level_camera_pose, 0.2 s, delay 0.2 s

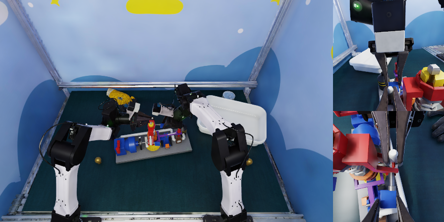R -8 741 526, -62 79 2, 4 0 100, 23. L -72 708 533, 100 -1 -3, -3 9 -100, 8. Camera 883, 0 77 64, 100 0 0
R498685381438579502504500600023 L482677383600499497497509400008

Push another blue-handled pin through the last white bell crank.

R498685382439579503505500600000 L482677384600499497498509400002
